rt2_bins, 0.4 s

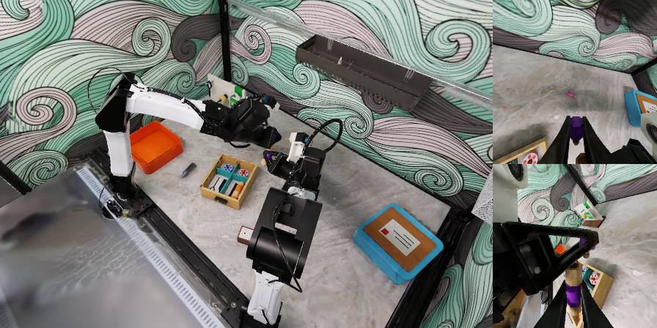R 360 -19 185, 22 95 -21, 62 -30 -72, 20. L 419 3 208, 81 -19 -56, -2 -96 29, 19. Camera -96 -360 821, 46 44 -77, 69 -72 0

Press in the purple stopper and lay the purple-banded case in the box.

0 128 128 128 127 128 128 233 123 127 124 128 127 128 235
